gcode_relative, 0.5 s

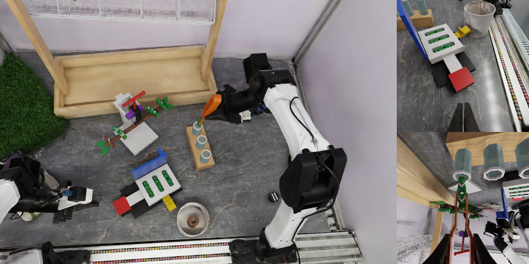R 389 -140 186, 7 71 -70, -100 3 -7, 28. L 151 190 93, -1 -84 -55, -100 1 0, 0. Camera 5 -6 865, 42 -13 -90, -6 -99 11

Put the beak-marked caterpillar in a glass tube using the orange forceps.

T1 G91 G1 X1.6 Y0.2 Z-14.0 A0.0 B-0.2 C0.1 S23.4
